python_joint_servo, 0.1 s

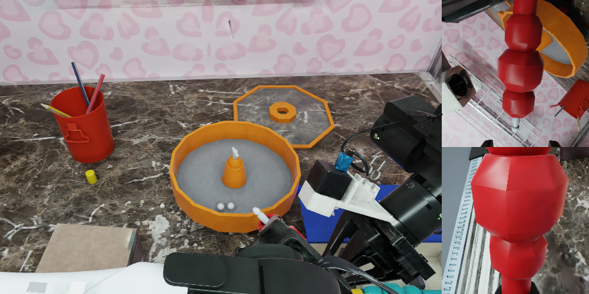R joints 19 77 51 -68 -53 -65, 139 -116 146, -31 74 -59, 91 6 -40, 15. L joints -94 98 87 -72 -62 51, 127 -31 239, 88 -11 -46, -25 72 -64, 38. Camera -56 19 543, 71 -4 -70, -6 -100 0
right.servo_j([0.340, 1.346, 0.883, -1.187, -0.929, -1.141])
right.gripper.move(0.015)
left.servo_j([-1.634, 1.714, 1.517, -1.255, -1.090, 0.895])
left.gripper.move(0.038)

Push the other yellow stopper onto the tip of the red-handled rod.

right.gripper.move(0.000)
left.servo_j([-1.614, 1.662, 1.481, -1.404, -1.153, 0.529])
